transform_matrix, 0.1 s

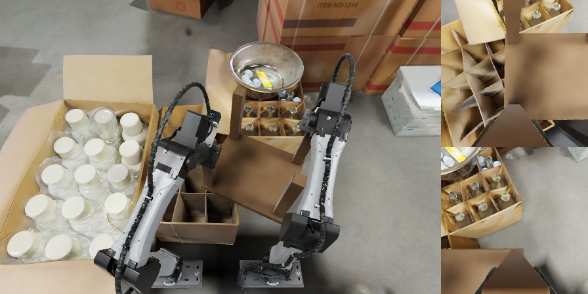R 386 -303 659, 58 -27 -77, -43 -90 -2, 35. L 298 34 654, 57 -26 -78, -44 -90 -1, 35. Camera -108 3 1286, 55 0 -84, 0 -100 0
right matrix: 0.688 -0.434 0.581 0.386 -0.343 -0.901 -0.267 -0.303 0.640 -0.016 -0.769 0.659; gripper: 0.035
left matrix: 0.699 -0.437 0.567 0.298 -0.349 -0.900 -0.263 0.034 0.625 -0.014 -0.781 0.654; gripper: 0.035

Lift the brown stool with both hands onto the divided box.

right matrix: 0.707 -0.385 0.593 0.400 -0.333 -0.921 -0.201 -0.265 0.624 -0.055 -0.780 0.655; gripper: 0.000
left matrix: 0.643 -0.333 0.689 0.319 -0.260 -0.942 -0.213 0.064 0.720 -0.042 -0.693 0.675; gripper: 0.000
